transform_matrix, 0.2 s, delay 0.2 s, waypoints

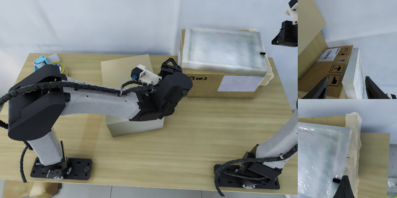R 406 -408 234, 50 22 -84, 7 -98 -21, 0. L 310 -45 196, 97 -8 -23, 21 -23 95, 60. Camera -126 -10 710, 52 4 -86, 5 -100 -2
right matrix: 0.865 0.071 0.497 0.406 -0.044 -0.975 0.216 -0.408 0.500 -0.208 -0.841 0.234; gripper: 0.000
left matrix: 0.127 0.208 0.970 0.310 0.969 -0.234 -0.077 -0.045 0.211 0.950 -0.232 0.196; gripper: 0.060

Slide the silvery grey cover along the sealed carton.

right matrix: 0.850 0.107 0.516 0.419 -0.027 -0.969 0.247 -0.411 0.526 -0.224 -0.820 0.229
left matrix: 0.013 0.134 0.991 0.315 0.997 -0.072 -0.004 -0.060 0.070 0.988 -0.135 0.195
